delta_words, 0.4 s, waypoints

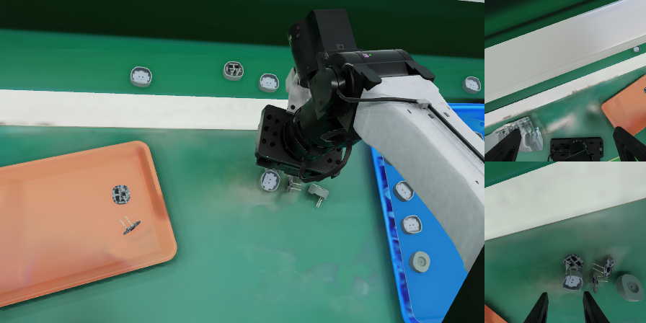R 221 655 257, -5 100 3, 99 6 -16, 37. L -293 403 272, 13 88 45, 97 -1 -26, 94. Camera 705, 24 90 35, 97 -26 0

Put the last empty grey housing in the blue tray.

R right 5 near 10 tipnear 2 tipright 2 close 1 L right 0 open 1
